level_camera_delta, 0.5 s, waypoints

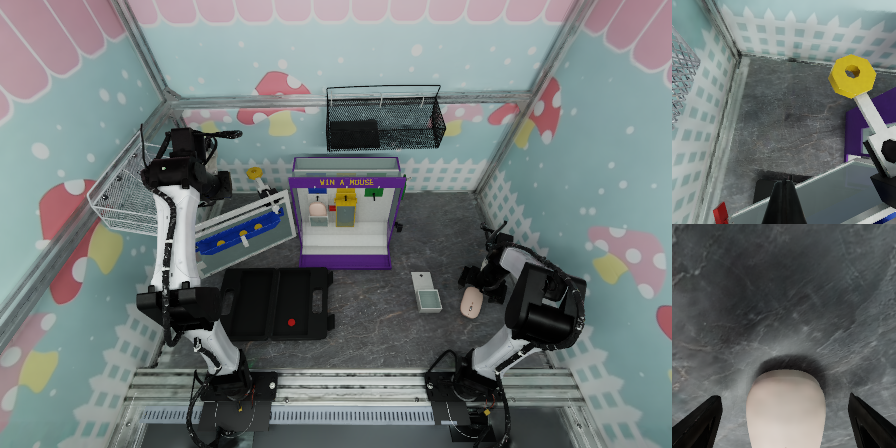R 452 857 392, 1 100 4, 86 1 -51, 88. L -319 538 545, -8 78 61, 99 1 12, 0. Camera 881, 0 78 62, 100 1 0

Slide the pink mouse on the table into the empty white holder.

R498506494498499501499 L500500500500500500500
